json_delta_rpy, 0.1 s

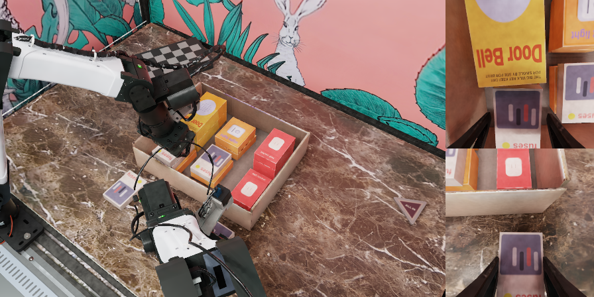R 217 -108 38, 58 -2 -81, 0 -100 2, 57. L 348 105 64, 29 0 -96, -2 -100 0, 74. Camera -98 -377 813, 52 39 -76, 60 -80 0

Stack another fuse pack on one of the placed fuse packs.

{"right": {"position": {"x": -0.1, "y": -0.1, "z": 0.5}, "grip": 0.53}}
